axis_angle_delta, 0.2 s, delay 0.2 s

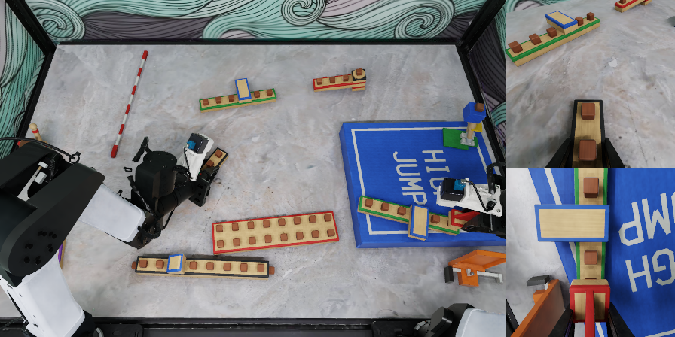R 206 -386 96, 6 24 -97, 97 -26 0, 30. L 358 107 15, 71 -48 -51, -56 -83 1, 31. Camera -3 7 717, 45 0 -89, 0 -100 0

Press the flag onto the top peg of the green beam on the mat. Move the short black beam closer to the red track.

right position: 0.1 0.0 0.2; rotation: 0.88 -0.15 -0.45 0.3; gripper: 1.8
left position: -0.2 -0.3 0.2; rotation: -0.02 -0.39 -0.92 1.2; gripper: 1.7
